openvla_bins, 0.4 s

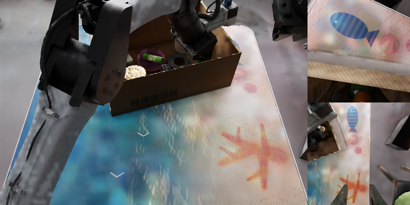R 241 -123 550, 0 31 95, 100 1 0, 35. L 123 -121 750, 42 38 82, 47 69 -56, 31. Camera 554, 0 -63 -78

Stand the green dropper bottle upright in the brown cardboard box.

128 127 127 128 128 128 100 128 128 128 128 129 128 44
